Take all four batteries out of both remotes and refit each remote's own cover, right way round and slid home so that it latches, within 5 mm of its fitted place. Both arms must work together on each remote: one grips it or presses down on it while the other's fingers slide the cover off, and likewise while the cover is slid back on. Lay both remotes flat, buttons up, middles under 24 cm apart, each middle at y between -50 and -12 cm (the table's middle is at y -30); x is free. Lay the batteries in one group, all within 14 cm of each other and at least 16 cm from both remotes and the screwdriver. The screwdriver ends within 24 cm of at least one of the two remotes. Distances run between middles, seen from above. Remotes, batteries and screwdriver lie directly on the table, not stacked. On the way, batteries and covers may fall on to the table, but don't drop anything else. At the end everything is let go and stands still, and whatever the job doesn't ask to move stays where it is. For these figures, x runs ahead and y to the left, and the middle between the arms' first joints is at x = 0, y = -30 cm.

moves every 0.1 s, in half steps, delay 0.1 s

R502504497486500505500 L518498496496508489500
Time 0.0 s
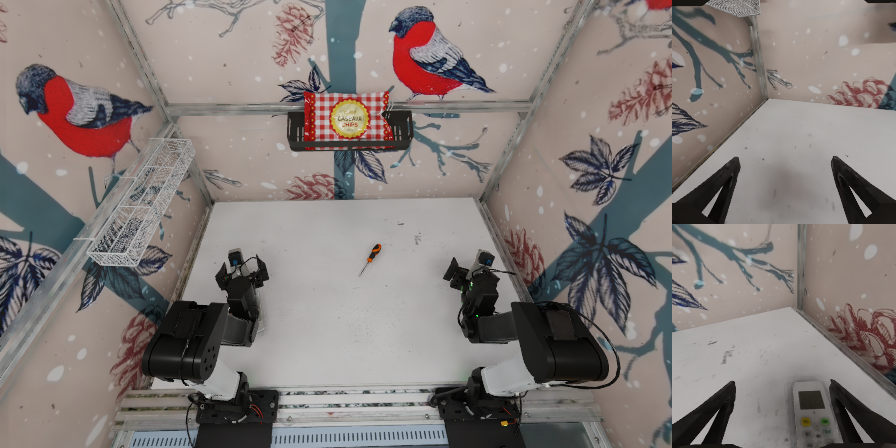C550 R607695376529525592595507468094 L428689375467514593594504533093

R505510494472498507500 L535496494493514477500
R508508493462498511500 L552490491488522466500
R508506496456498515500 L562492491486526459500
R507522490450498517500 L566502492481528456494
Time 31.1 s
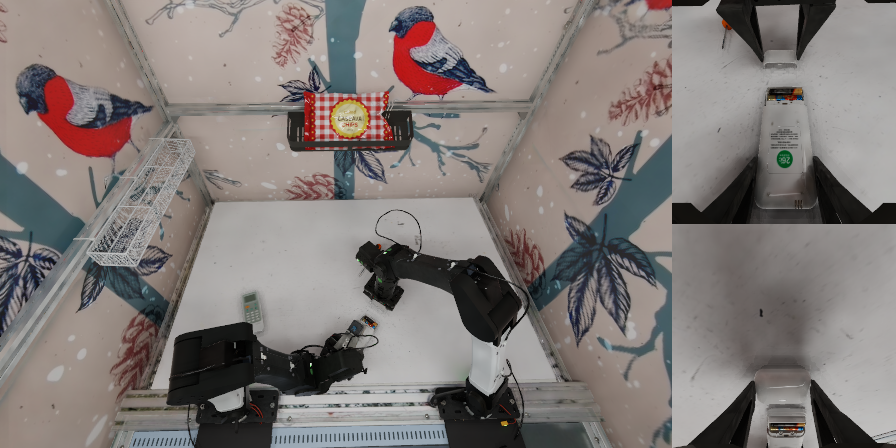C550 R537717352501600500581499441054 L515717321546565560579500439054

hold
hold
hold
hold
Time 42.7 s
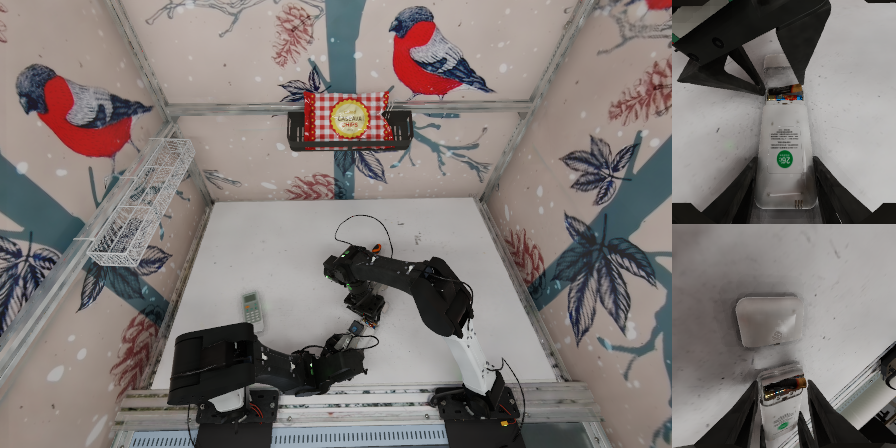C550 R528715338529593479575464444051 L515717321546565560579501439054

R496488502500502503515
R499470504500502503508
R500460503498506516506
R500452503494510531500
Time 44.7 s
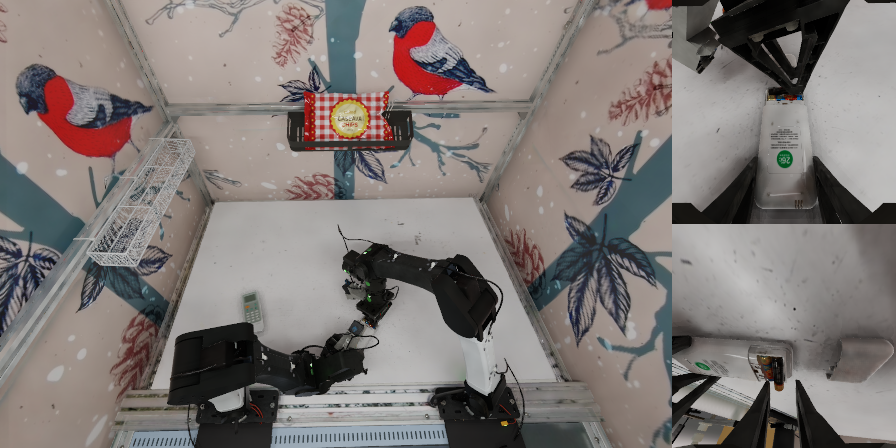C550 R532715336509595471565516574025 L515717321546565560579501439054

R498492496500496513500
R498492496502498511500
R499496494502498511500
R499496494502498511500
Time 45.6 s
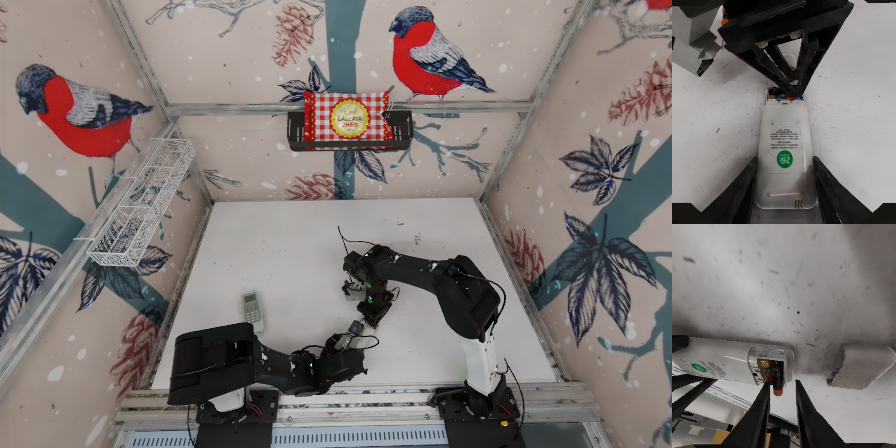C550 R532716336507596473563517576025 L515717321546565560579501439054

R499496494500500507500
R499496494
R498494496
R498496496
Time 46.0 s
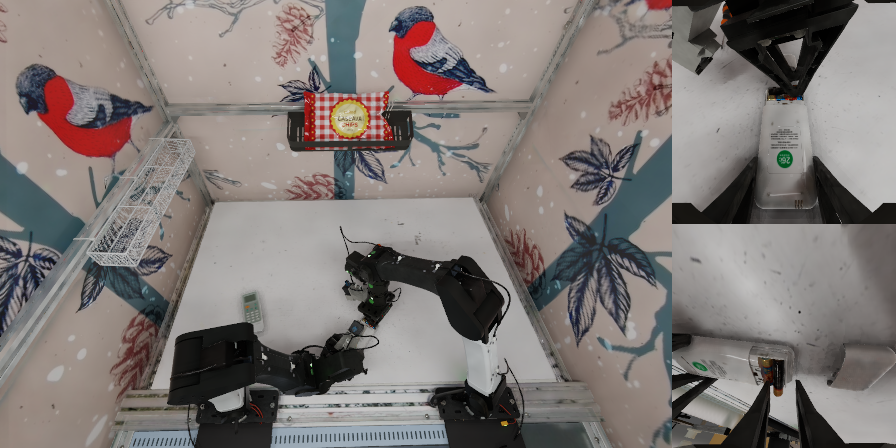C550 R532716336504596474562518576025 L515717321546565560579501439054

R499496494
R498496496
R498496496
R500496497497500500481
R502496501500500500481
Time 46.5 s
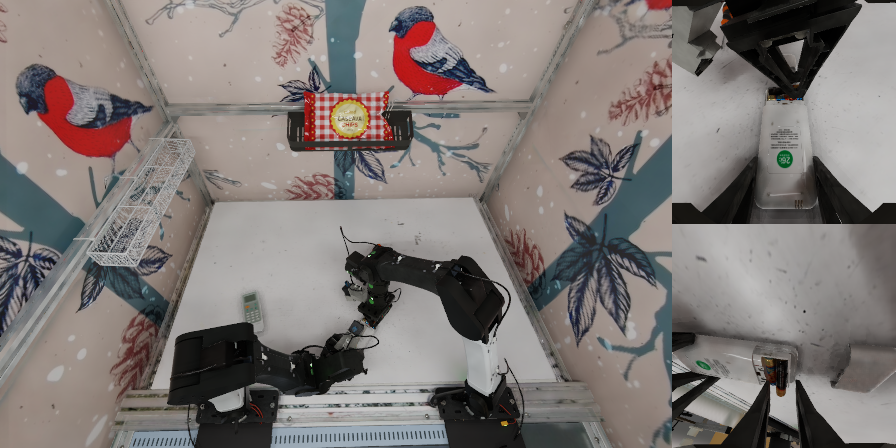C550 R531716335503596472562520576021 L515717321546565560579501439054

R504496505502500497489
hold
hold
hold
R500498500505500506490
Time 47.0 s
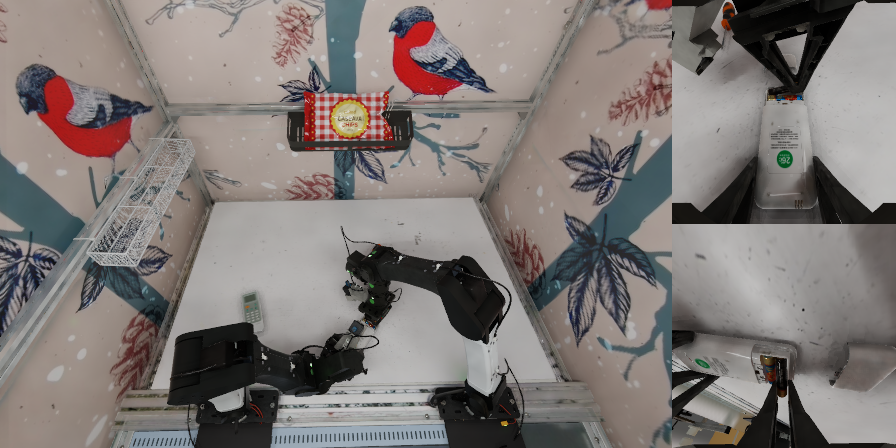C550 R532716336503596472562520576010 L515717321546565560579501439054

R497498500512500514490
R498498499517500523491
R497500500521500528491
R496500502521502531491
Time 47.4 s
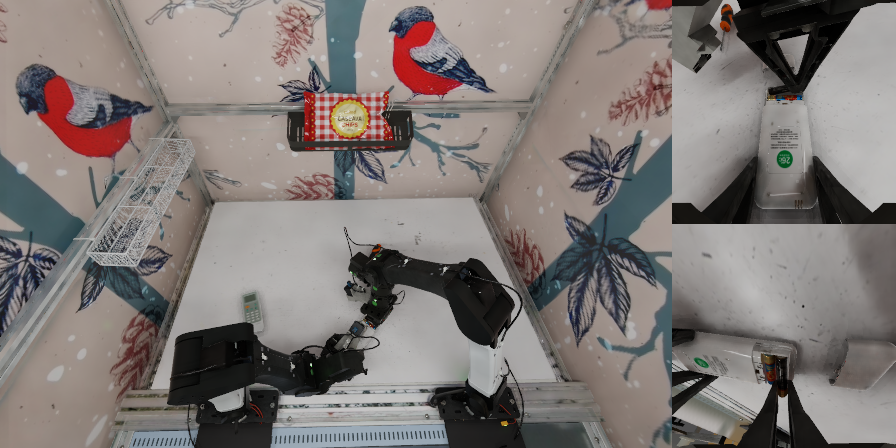C550 R532716335498598478560519578010 L515717321547565560578502438054

R495500504522502534491
R493500502513502525491
R493498502507502518492
R489498504502500511504
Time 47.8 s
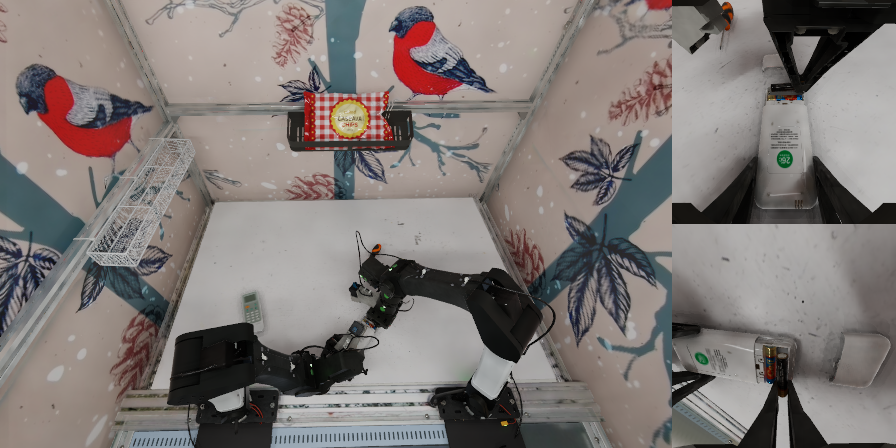C550 R533716335487598488558518579009 L515717321547565560579500438054

R492498504500500510500
R492498504500500510490
R492498504501500508491
R493498502501500508504
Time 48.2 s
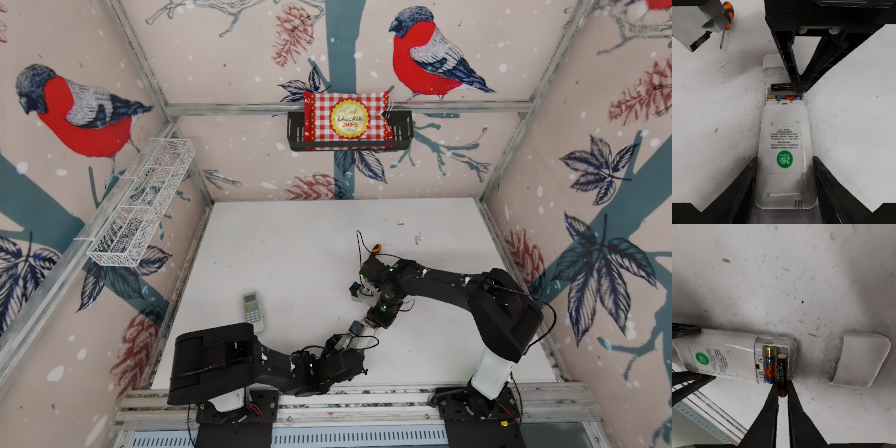C550 R533716335485598487558519579009 L515717321547565560579500438054

R492498504502500507500
R493498502
R493498502500498503490
R493498502
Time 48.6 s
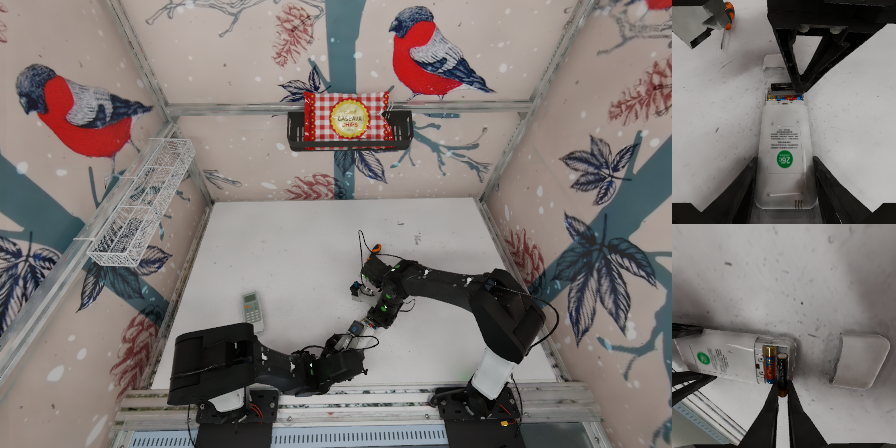C550 R533716335483598488558520579009 L515717321547565560579500439054

R494498501500500503504
R496498499
hold
R497498498500500500490
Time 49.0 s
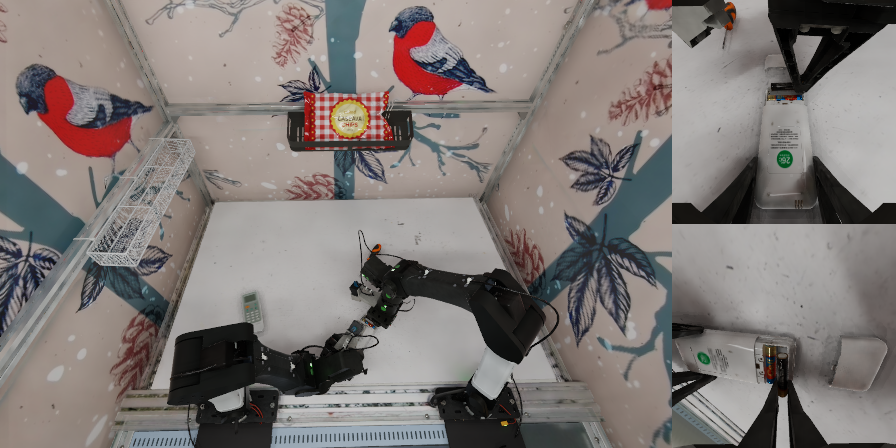C550 R532716335483598489558519579009 L515717321546565561579501439054

hold
R498498499500500500504
R498492499
R498484499
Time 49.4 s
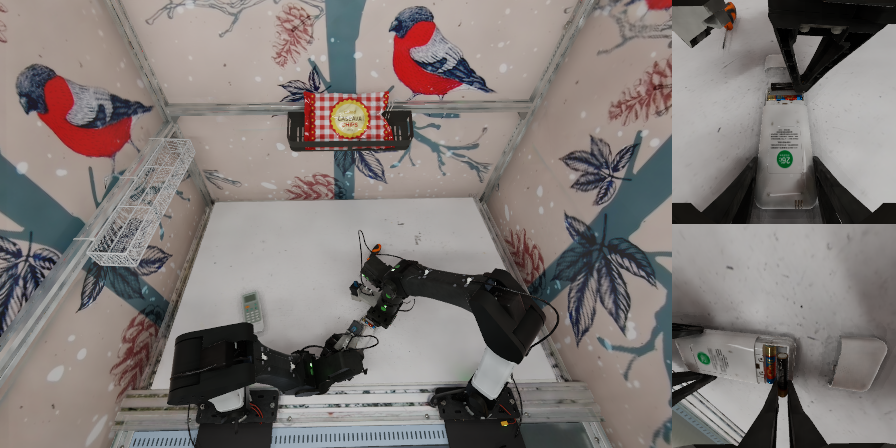C550 R532716335483598489558519579009 L515717321546565561579501439054

R498474499500500500490
R498466499
R494448511499502502504
R493432522499506502500
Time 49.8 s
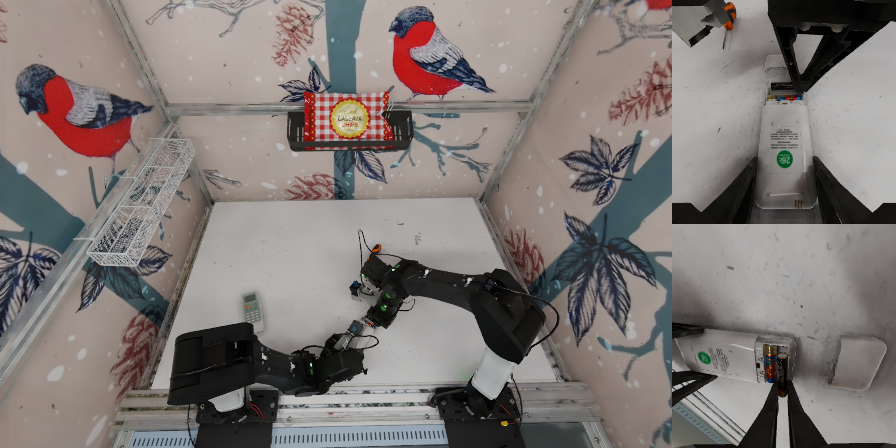C550 R532715335482598487558521579009 L515717321546565561579501439054

R475434543500512497490
R465450556500518493491
R463470555498520489492
R463498552495524484492
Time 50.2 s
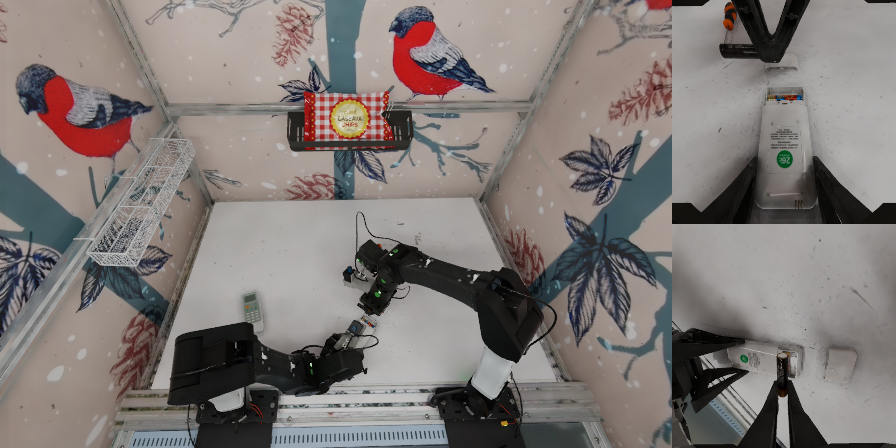C550 R524703340475596487558525577009 L514717322546565561579501439054

R460510550492524481504
R452510554495524484500
R449512557496526485490
R451514558498526483491
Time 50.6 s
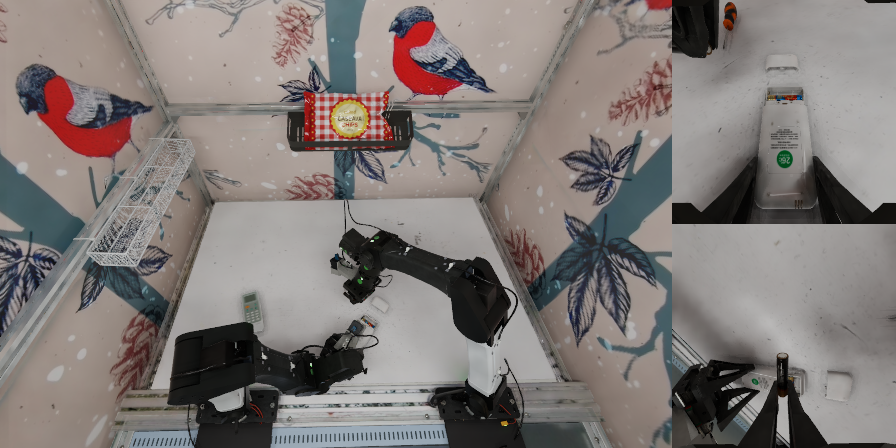C550 R513702348475596485565528570009 L514717322546565561579501439054

R451516558498526483492
R452530557496526482504
R461540551496526482500
R472542544496524482490
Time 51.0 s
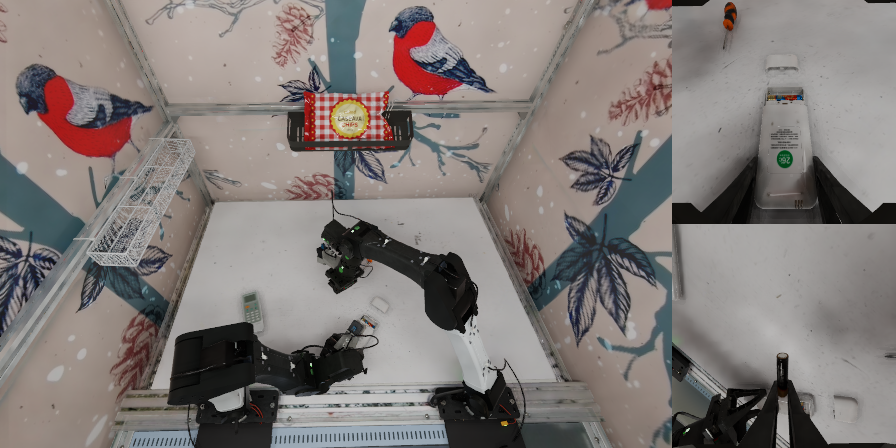C550 R501703356474595485572529563009 L514717322546565561579501439054

R490548533498522483491
R501548526499518484492
R506548522501516486504
R506542525502512487490
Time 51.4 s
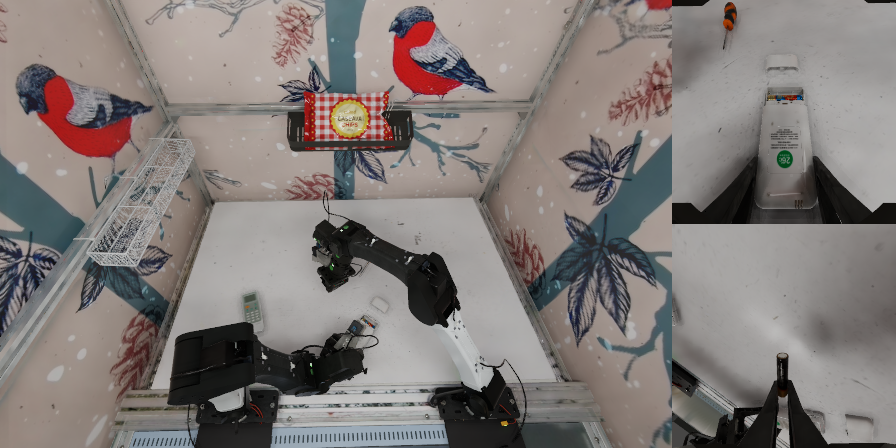C550 R496708358475595483578530555009 L514717322546565561579501439054

R506538525506508489500
R506534525509506492492
R509534524509506492504
R510538523508504489500
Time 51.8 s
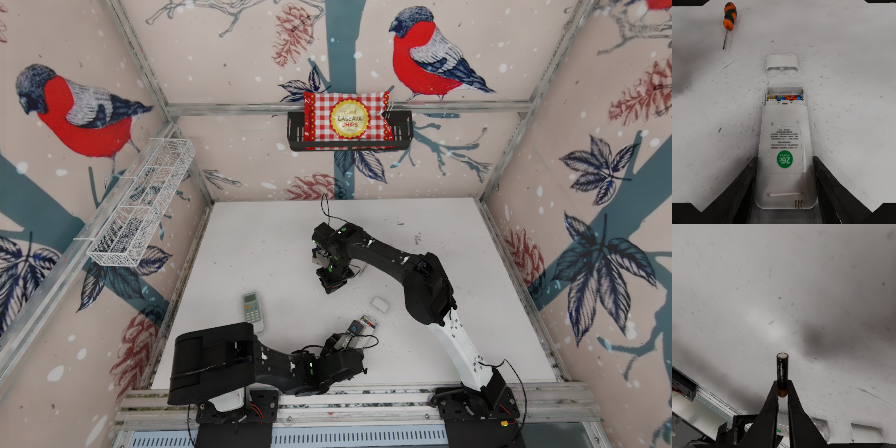C550 R495711359475595482579530553009 L514717322546565561579501439054

R516542519507504488490
R517548518507504488491
R517548518507504488492
R518544516507504488492
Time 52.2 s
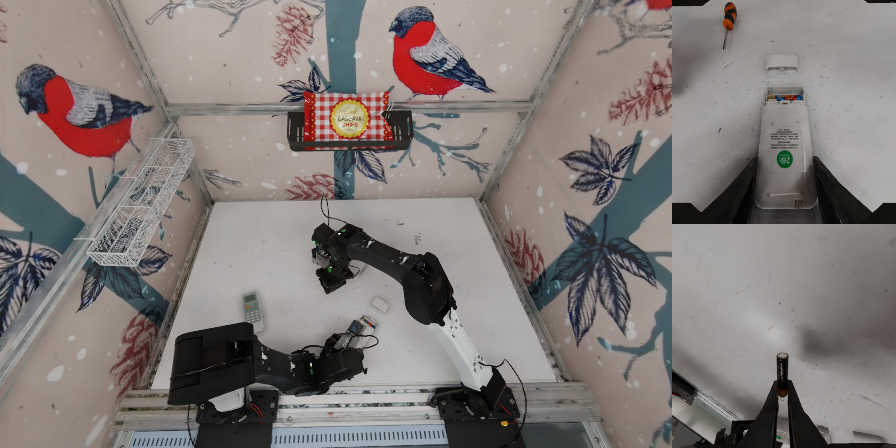C550 R495713359475595483579531553009 L514717322546565561579501439054

R516534519507504488504
R517532518507504488500
R517530518507504488490
R517530518507504488491
